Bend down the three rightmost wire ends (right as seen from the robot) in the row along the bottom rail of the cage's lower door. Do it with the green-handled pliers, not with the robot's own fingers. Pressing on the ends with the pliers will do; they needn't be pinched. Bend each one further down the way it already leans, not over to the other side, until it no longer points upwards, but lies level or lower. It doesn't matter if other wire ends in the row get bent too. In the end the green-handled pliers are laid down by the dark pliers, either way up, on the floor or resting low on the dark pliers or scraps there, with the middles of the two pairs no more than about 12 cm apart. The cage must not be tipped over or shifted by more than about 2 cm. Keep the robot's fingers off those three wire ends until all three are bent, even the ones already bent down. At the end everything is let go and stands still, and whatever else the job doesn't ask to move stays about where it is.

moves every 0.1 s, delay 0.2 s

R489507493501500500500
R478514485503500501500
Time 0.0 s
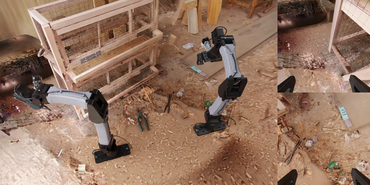C545 R600700510485588545596503527092 L375702443477555581596497529092

R469517479505500501500
R479504485508503502500
R482500489510505502500
R480504490510507502500
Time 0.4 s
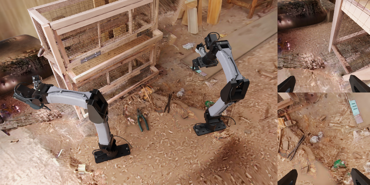C545 R593707505483590540595504532092 L375702443477555581596497529092

R473512485509505502500
R481505490508506503500
R484503493509508503500
R480504493510509504500
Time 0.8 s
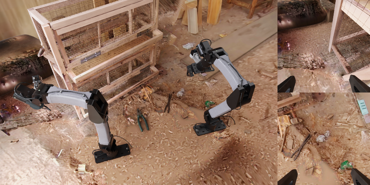C545 R583713497482588544594502535092 L375702443477555581596497529092

R473510486510507503500
R482504492509507504500
R484503494510509505500
R482504494510510505500
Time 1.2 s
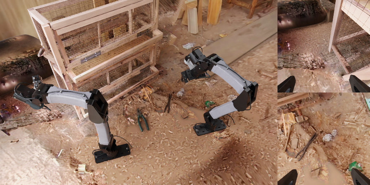C545 R574718491481586547593501536092 L375702443477555581596497529092

R474509486510507505500
R482504493509508505500
R483504495509510505500
R479506494509510505500
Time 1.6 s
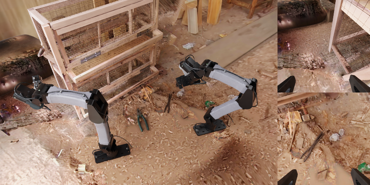C545 R566723485480584551593500536092 L375702443477555581596497529092

R472513488509508504500
R480510493508507503500
R481508495508508504500
R478508493509508505500
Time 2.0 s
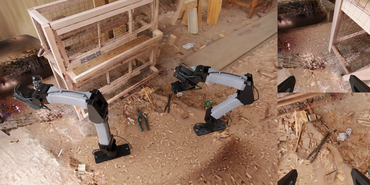C545 R559726480480581555594499535092 L375702443477555581596497529092

R471513487509507505500
R479510492508506504500
R480509494508507505500
R478508492509507505500
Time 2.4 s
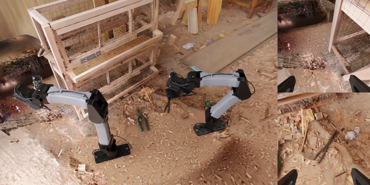C545 R551732474480578559594499534092 L375702443477555581596497529092

R471514486509505504500
R479510491508505503500
R478507492508506505495
R475505491509506506495
